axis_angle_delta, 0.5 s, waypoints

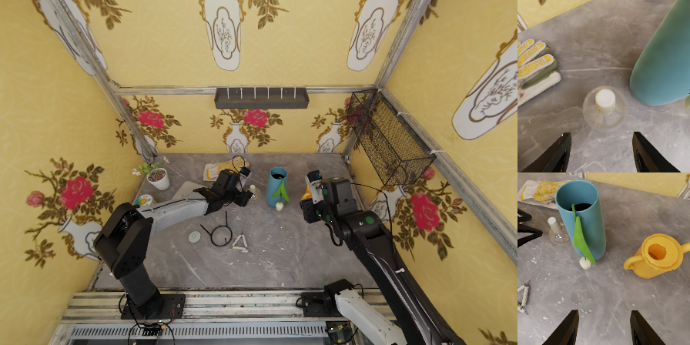R 268 -230 243, 67 19 -72, 27 -96 0, 46. L 402 2 119, 59 -43 -69, -59 -81 0, 57. Camera -60 -59 800, 64 0 -77, -1 -100 -1

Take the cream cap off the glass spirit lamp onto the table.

right position: -0.1 1.3 -0.1; rotation: -0.12 -0.81 0.58 3.2; gripper: 4.5
left position: 1.3 -1.0 0.3; rotation: -0.44 -0.90 -0.06 2.4; gripper: 5.8
